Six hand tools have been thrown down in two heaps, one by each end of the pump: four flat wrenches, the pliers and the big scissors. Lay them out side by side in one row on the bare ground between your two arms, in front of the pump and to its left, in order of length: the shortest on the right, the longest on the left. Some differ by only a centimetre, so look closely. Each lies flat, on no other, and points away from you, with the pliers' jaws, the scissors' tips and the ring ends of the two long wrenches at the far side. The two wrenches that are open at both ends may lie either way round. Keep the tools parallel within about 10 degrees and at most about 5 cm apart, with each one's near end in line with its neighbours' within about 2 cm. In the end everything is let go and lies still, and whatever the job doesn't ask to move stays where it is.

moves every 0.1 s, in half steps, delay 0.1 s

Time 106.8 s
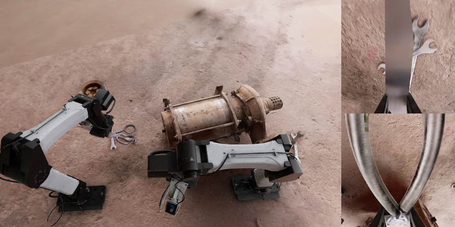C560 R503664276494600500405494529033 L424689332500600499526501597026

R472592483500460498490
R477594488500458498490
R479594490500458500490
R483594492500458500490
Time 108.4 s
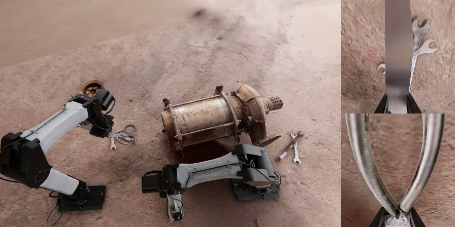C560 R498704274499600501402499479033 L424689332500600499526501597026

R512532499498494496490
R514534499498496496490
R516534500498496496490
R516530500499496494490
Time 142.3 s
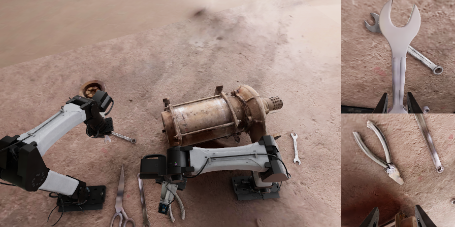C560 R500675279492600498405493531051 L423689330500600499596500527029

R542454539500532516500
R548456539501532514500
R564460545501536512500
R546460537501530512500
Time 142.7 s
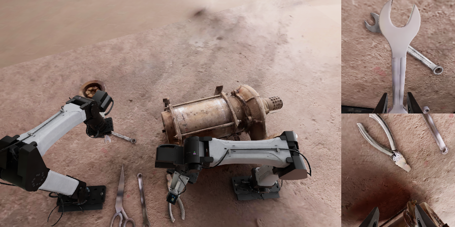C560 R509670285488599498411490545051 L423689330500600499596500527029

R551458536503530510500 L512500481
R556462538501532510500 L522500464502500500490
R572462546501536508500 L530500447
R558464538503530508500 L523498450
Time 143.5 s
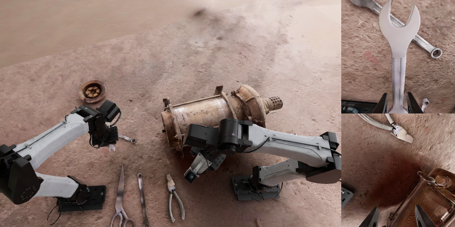C560 R528662296483599502429486569051 L432689317501600500597500523029

R563468535505528507505 L530498445504490496490
R564472537506530505505 L532500441504490498490
R576472542506534505500 L540502428504492498490
R561474535506528505500 L530500445504492498490
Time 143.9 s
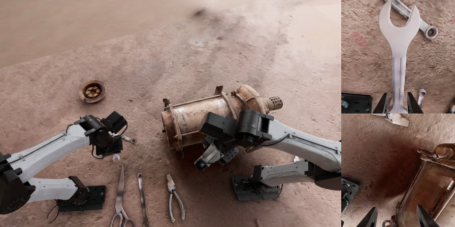C560 R538658302482598505440485579055 L439689307502600501598498522028

R563474533508526505500 L529500451504488496490
R567476535508526503500 L534502449504488496490
R578474542508530503500 L543502438504490496490
R563476531508522503500 L533500453504490496490
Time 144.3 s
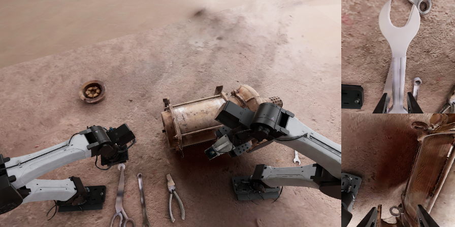C560 R549655307482598510455483587055 L446689297503600501598496521028

R564478527510520501500 L535500457504488496490
R567478529510520499500 L543502456504488496490
R580476539512528499500 L556502448505490494490
R561480531512520499500 L546500465505490494490
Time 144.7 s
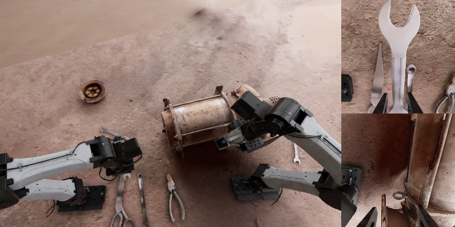C560 R558653311484598513466482592055 L452689290504600501598495522028

R561480529514516499500 L553494471505488492490
R567480531514518498500 L563492471505488492490
R582480539517526496500 L575494460505492492490
R557482528515516496500 L557496472505492492490
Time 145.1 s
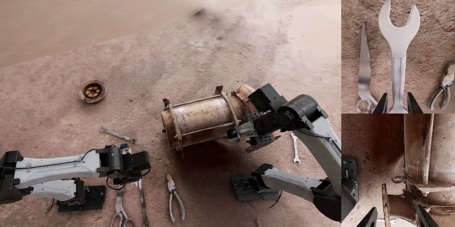C560 R571652317488598519483480596055 L462690281506600501597494522028

R560486524511514493500 L555494478505490492490
R568488525509516491500 L559494478505490494490
R587488531509526489500 L575494472505494494490
R562488523509514491500 L557496478505496494490
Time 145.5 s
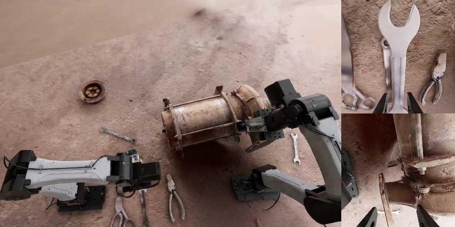C560 R582652320493597521496478598055 L471690276508600501597492524028

R562490519505512490500 L556496482505494494490
R572492520503516490500 L558494482505494494490
R588494521501524488500 L575496476505496494490
R590496520499524490500 L581496474503496494490
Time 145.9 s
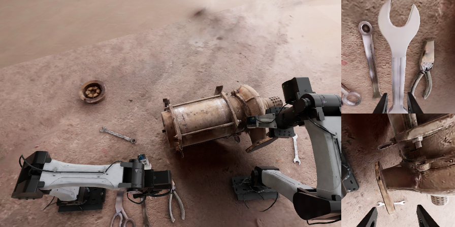C560 R593652322499598520509480598055 L481690271510599501597490524028

R591494518499522490500 L581498478503496494490
R593494516501522490500 L581496480505496492490
R593492514503522490500 L580498482505496494490
R595494512501522490500 L580496482505496494490
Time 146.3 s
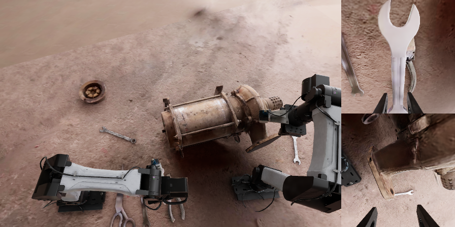C560 R605654323502599514523486596055 L493690268513599501596487524028

R593494512501522490500 L580498486504496496490
R595498510501522492500 L574498490504496498490
R598500506501524492500 L571500491
R598500504499524492500 L567502491506498501490
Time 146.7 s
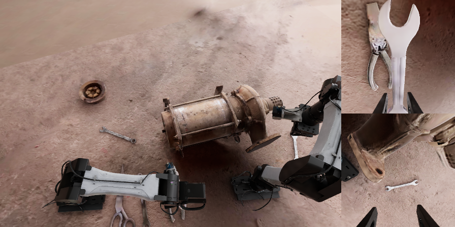C560 R619656323503599509538490592055 L509689265517599501595483525028

R596508504499524494500 L567504491506498503490
R596516504499526494500 L565508491506498505490
R594520502499526494500 L565510491506498505490
R588530501501528494500 L555528494505498507490
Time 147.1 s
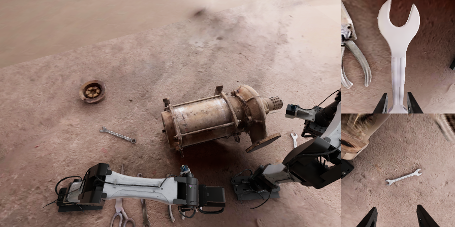C560 R634662322501600504554496584055 L525689262520598501595480525028

R584538503501528492500 L543546495505498509490
R578544502501528492500 L533558493505498511490
R566562501498532496500 L519566496505498511490
R558572500496534498500 L506568499505500507490
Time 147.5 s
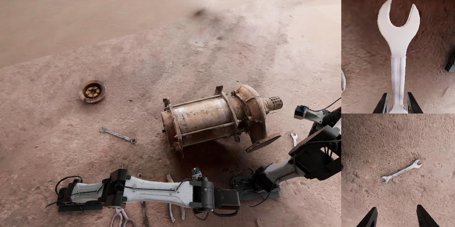C560 R644669322500600503564497576055 L534697261518598501595482525028

R552572502496534498500 L498560500504500504490
R542548502499526494500 L500546500
R536540504499524492500 L506528501
R528534501499522492500 L506522501
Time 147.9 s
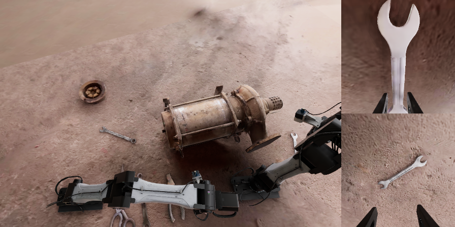C560 R648680322498600502573500568055 L533705261516599501595484525028

R524536499497520494500 L502522500
R522534498496518496500 L500522502
R522528498497516494500 L500516502
R523522496497516494500 L500514502
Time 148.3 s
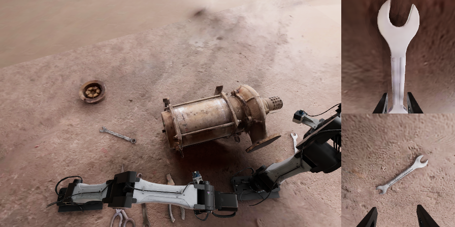C560 R649685323497600501578502563055 L534707261517599501595483525028

R521518496497514494500 L496516502
R521518494497514494500 L496516502
R517520494496512496500 L494516501
R517518494496512496500 L496514502
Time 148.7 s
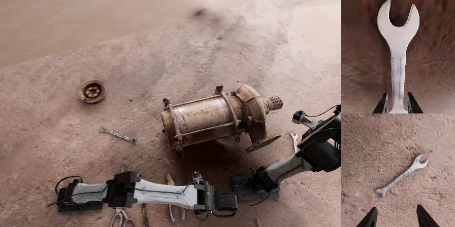C560 R649688323497600501581502559055 L534708261517598501595483525028

R517512494496510496500 L494514501
R517506496497508494500 L496510502
R515502496497506494500 L494510501
R513502493496506496500 L494508501
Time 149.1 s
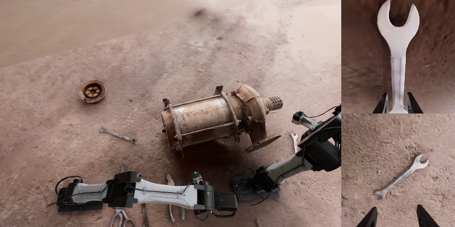C560 R650689323497600501582502557055 L534709261517598501595483525028

R513502493496504496500 L494508501
R513502493496504496500 L496504502
R511500493496504496500
R509500495
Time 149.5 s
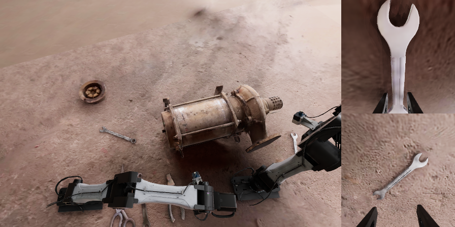C560 R650690323498600500582502557055 L534710261517599502595483525028

R506500497
hold
hold
hold
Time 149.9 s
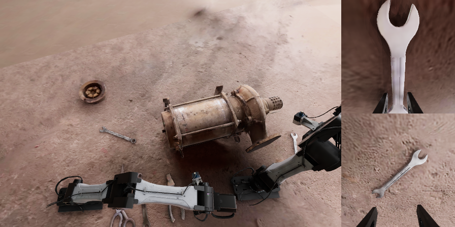C560 R651690322499600499583501556055 L533710261516599503595483525028

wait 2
R500498502500526500500 L500498500500500500520
R500498502500554500500 L500498500500500500520
R500498502500576500500 L500500500500500500518
R500498502500588500500 L490502497
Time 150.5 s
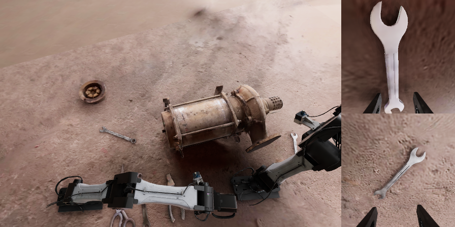C560 R651690322499600499592501539055 L535710261519598503595481525046

R500516502500578500500 L488486497
R498534502500564500500 L488466497
R498548500500550500500 L490436499500506500500
R498552500500542500500 L498410498501512492500
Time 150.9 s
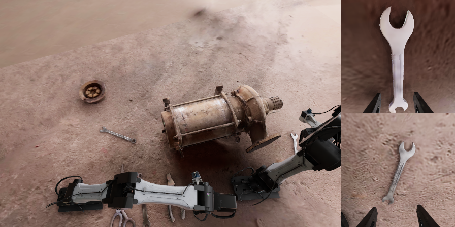C560 R651694321498600499600502506055 L533708262515599504595484525046

R504536504502530496500 L500418498501512490500
R507530507505524494500 L486404501503524490500
R507528507505522494500 L474394503503534490500
R506526505502520496500 L468402503505536492500
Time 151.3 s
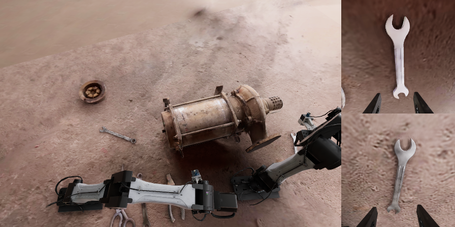C560 R650700321498600499600502492055 L530699262516599504597484518046

R504528504502520498500 L447426506504540496500
R504528504502518498500 L432454511506542499500
R502526504502516498500 L430472511506540501500
R502524504502514498500 L440472512505542494506
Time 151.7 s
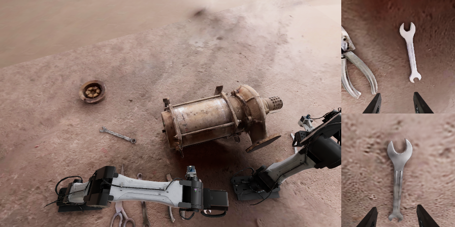C560 R650704321498600499599501484055 L516693263511599504599489499046

R504524504502514498500 L448470513503544488506
R504522504502512498500 L452472513503542488500
R502520504502508498500 L452472515503542488500
R502518502 L452474517503544488500
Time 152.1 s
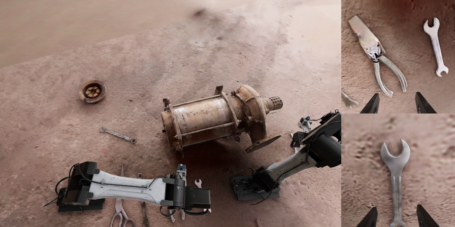C560 R651707322499600499597501478055 L504691264510599504598491480052

R502516502 L452480517503540490500
R502516502 L450480521503542492500
R500516502 L449480525503544490500
R500514502 L451482523503542492500
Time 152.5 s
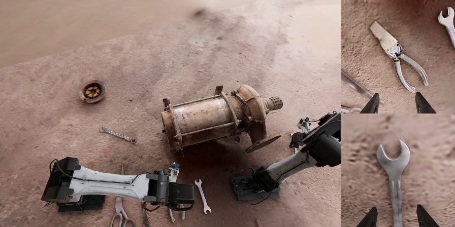C560 R651709322499600500597501477055 L492691267508600504592494462052

R500512502 L449482529503542492505
R500510502 L448482531503544492505
R500510502 L450486531503542494500
R500508502 L450486535503544494500
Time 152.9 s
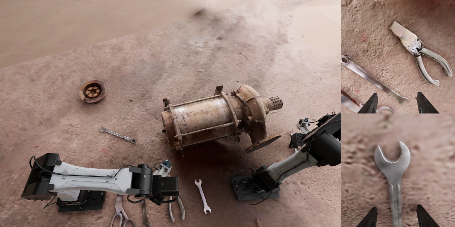C560 R651710322499600500597501477055 L481690271508600504585496447056

R500506502 L448486537503546494500
R500504502 L448490535502544496500
R498504502 L447488541502544496500
R498504502 L447490545504548498500
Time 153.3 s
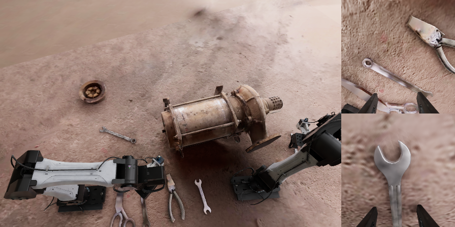C560 R651711322499600500597500477055 L470689278507600504572497431056

R498504502 L449492543504544500500
R498504502 L447492547504548500500
R498504502 L448492551504550500500
R498504500 L450494551502546500500
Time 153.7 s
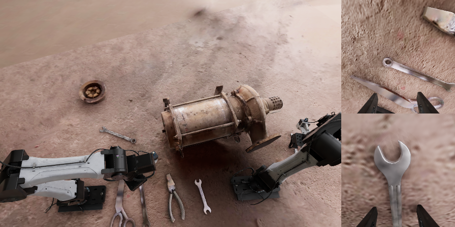C560 R651711322499600500597500477055 L460689286505600504559500419056

R498504500 L452494553502548502500
R498504500 L454494555502552502500
R496504500 L458496552502548502500
R498504500 L460494556502550500500
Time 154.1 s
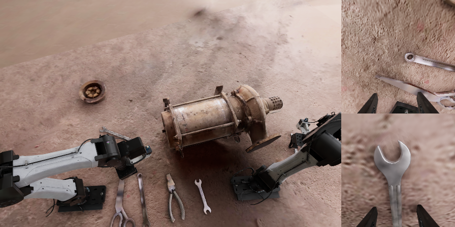C560 R651711322499600500597500477055 L451689296502600504544503410056

R498504500 L461494562500554500500
R496504500 L465494561500550500500
R498504500 L467494565500552500500
R498504500 L472494571500556500500
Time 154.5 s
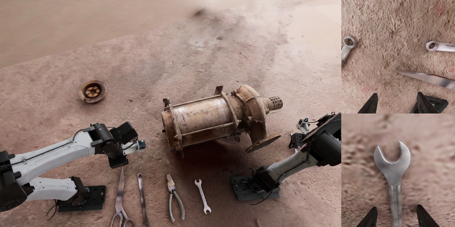C560 R651711322499600500597500477055 L443689305500600503526503404056

R496504500 L478492570500552498500
R498504500 L484490579500552496500
R498504500 L485490583500554496500
R496504500 L488490579500550496500
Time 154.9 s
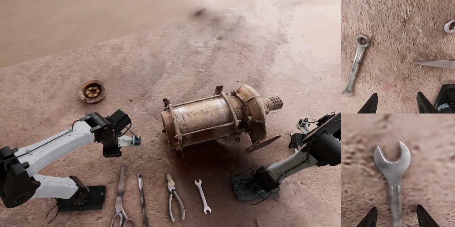C560 R651711322499600500597500477055 L437689316498600501507501400056

R496504500 L485492581500550496500
R496504500 L484492577501550494500
R498504500 L484492577501546494500
R498504500 L492492555501538494500
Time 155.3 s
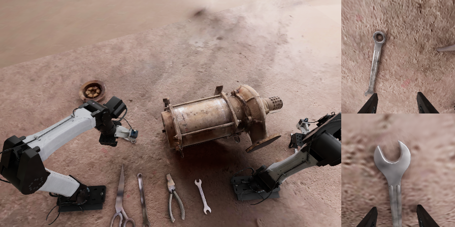C560 R651711322499600500597500477055 L432689328497600500487500401056

R498504500 L497496546501534494500
R496504500 L498498540501530494500
R496504500 L498500542499526494500
R498504500 L498500540501522494500
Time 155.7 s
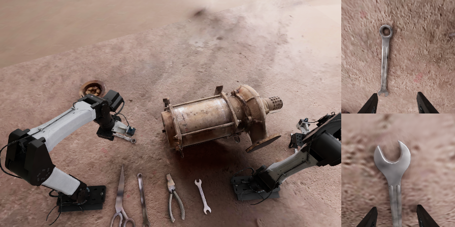C560 R651711322499600500597500477055 L430690333497600499474498403056

R498504500 L502498534501518494500
R496504500 L503498530501516494500
R498504500 L503498530501514492500
R498504500 L501498530501512494500
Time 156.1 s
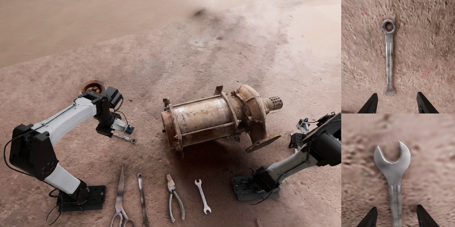C560 R651711322499600500597500477055 L429690336497600498467497406056

R498504500 L501498528501512494500
R496504500 L505498525501510492500
R496504500 L506496519501508492500
R498504500 L506496515503506492500
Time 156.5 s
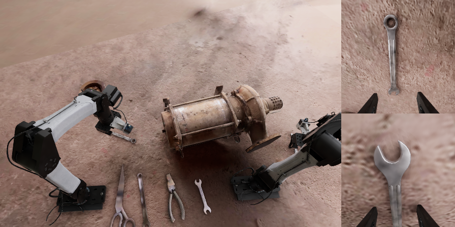C560 R651711322499600500597500477055 L428691338497600498464497407056

R498504500 L508496515503504492500
R498504500 L508496515503502492500
R496504500 L508496515503502492500
R498504500 L509496513503502494500
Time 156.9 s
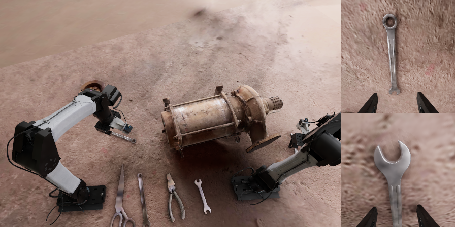C560 R651711322499600500597500477055 L428690339497600498462497407056

R498504500 L509498511
R496504500 L507500507
R496504500 L504500504
R496504500
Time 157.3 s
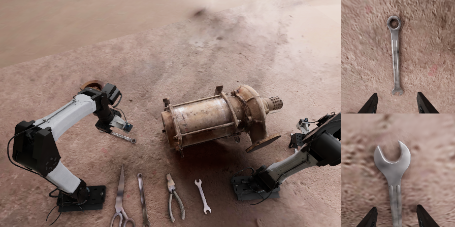C560 R651711322499600500597500477055 L429690340499600499462499408056

R496504500
R498504500
R498504500
R498504500
R498504500500500502460 L500524500
R496504500500500502460 L500548498
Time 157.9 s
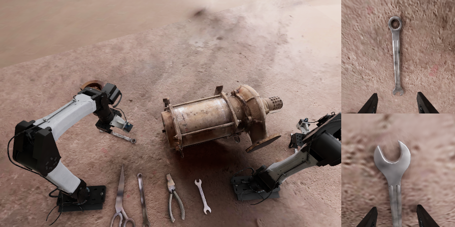C560 R651711322499600500597501477038 L429690341500600500462499408056

R500498500500500500462 L498568496
R500498498498500500469 L497578492
R498478498498500500469 L498570496
R498460498498500500469 L500562500
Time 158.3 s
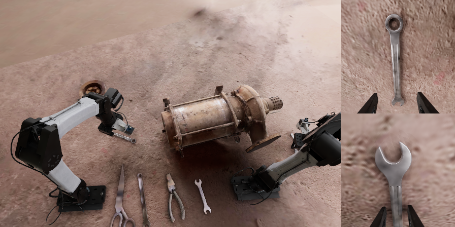C560 R651711322499600500597501476031 L429700340499600498462498408056

R500430498 L500550498
R502402498 L500544498
R508388503 L500536496
R506378503503500494490 L499532494
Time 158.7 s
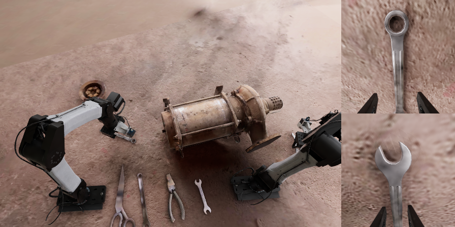C560 R651704322498600499597502476031 L430706341500600500462500408056

R498378496 L497530490
R495382493 L495530487
R493380491 L496528485
R489378491 L495524487
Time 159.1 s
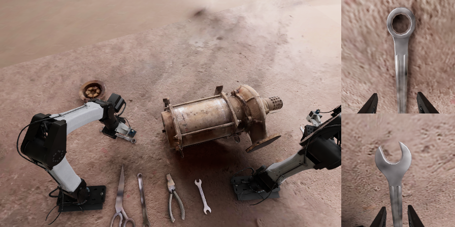C560 R652692323499600500597501476031 L430709341500600501462501408056

R487382491 L496522485
R485406488 L496518485
R483416486 L494516483
R483424486 L494514483
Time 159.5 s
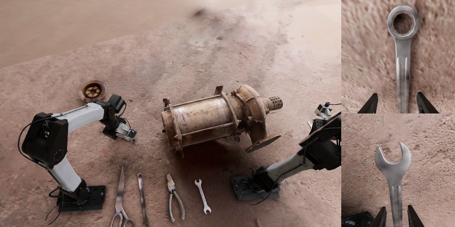C560 R653679323498600499597502476031 L430710342501600501462501408056

R489424491 L494514483494498501500
R491428491 L494512483494498501500
R491438491 L494512481494498501500
R489446491 L496510485
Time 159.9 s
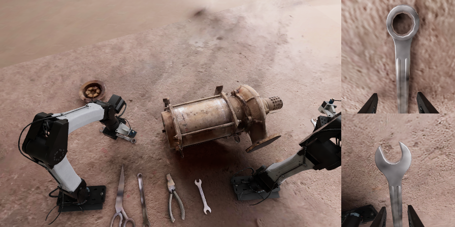C560 R652672323498600499597502476031 L430711341500600500462500408056

R491448493 L497506490
R493450493 L499504492
R495450493 L499504492
R495454493 L497504492
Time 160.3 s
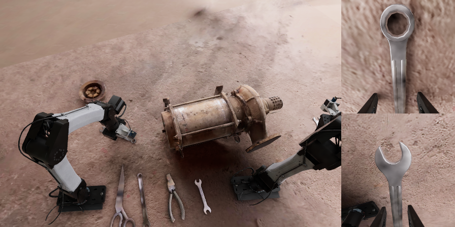C560 R652669323498600500597502475031 L429711341500600500462500408056

R493462493 L497504494
R493470493 L497504492
R495474493 L497504492
R496474496 L499504494
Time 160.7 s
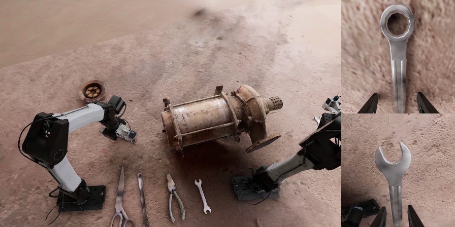C560 R652667322498600499597502475031 L429711341500600500462500408056

R496474496 L499504492
R496474496 L497504492
R498478496 L497504494
R496484496 L497504494
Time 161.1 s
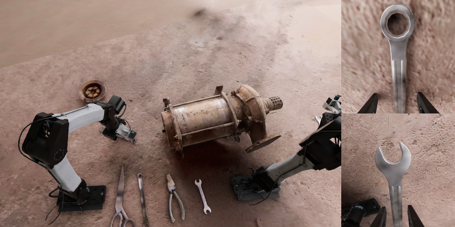C560 R652665322498600500597502475031 L429711341500600500462500408056

R496488496 L499504492
R498492498 L499504492
R500492498 L497504492
R502492500 L497504494
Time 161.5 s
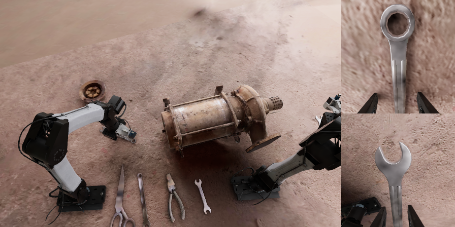C560 R651665322498600499597502475031 L429711341500600500462500408056

R502494500 L497504494
L499504492
L499504492
L497504494
